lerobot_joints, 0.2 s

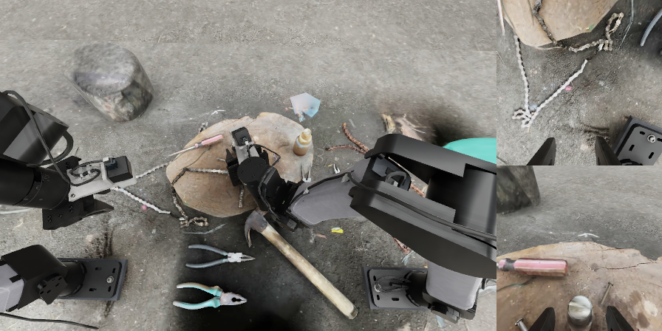R joints 61 126 53 50 31 12, 316 28 280, 83 43 -35, 46 -89 0, 44. L joints -31 56 50 -71 7 37, 143 266 390, 12 -20 -97, -93 -37 -4, 36. Camera 37 -12 808, 40 1 -92, 3 -100 0
{"right_j1.pos": 60.8, "right_j2.pos": 125.7, "right_j3.pos": 52.6, "right_j4.pos": 50.0, "right_j5.pos": 30.8, "right_j6.pos": 12.0, "right_grip.pos": 48, "left_j1.pos": -31.4, "left_j2.pos": 56.4, "left_j3.pos": 50.4, "left_j4.pos": -71.2, "left_j5.pos": 7.0, "left_j6.pos": 36.8, "left_grip.pos": 39}

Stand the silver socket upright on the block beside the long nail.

{"right_j1.pos": 62.0, "right_j2.pos": 119.6, "right_j3.pos": 50.3, "right_j4.pos": 45.6, "right_j5.pos": 31.5, "right_j6.pos": 12.2, "right_grip.pos": 47, "left_j1.pos": -31.4, "left_j2.pos": 56.4, "left_j3.pos": 50.4, "left_j4.pos": -71.2, "left_j5.pos": 7.0, "left_j6.pos": 36.8, "left_grip.pos": 39}
